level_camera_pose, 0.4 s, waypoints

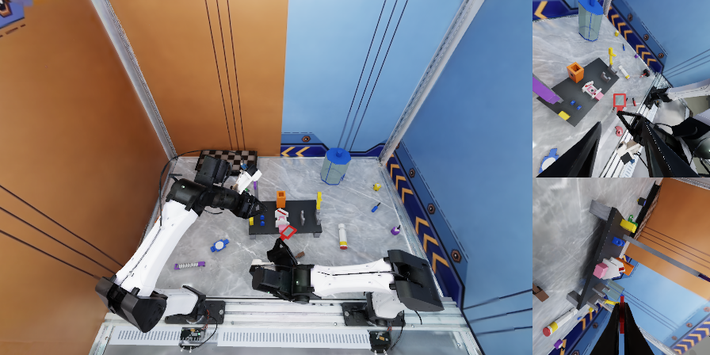R 41 735 319, -8 36 93, -45 -85 29, 5. L -28 579 368, 78 61 16, 52 -49 -70, 54. Camera 897, -1 77 64, 100 1 0
R510684330492536593455415529005 L493645342578561516552451430054

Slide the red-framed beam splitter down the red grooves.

R515671330509537593497407537000 L468642347560571538578461450053
